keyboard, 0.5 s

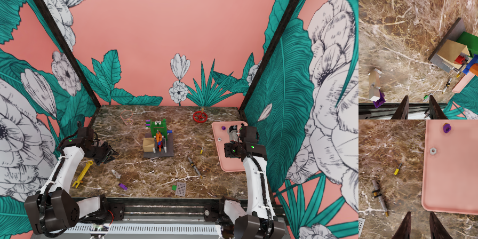R 267 709 380, -9 86 50, 99 5 9, 25. L -328 766 365, 45 85 27, 59 -51 63, 29. Camera 910, 1 78 63, 100 -2 0

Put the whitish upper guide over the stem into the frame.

R> d6 l2 x1 L> a27 r2 s20 k17 q11 l2
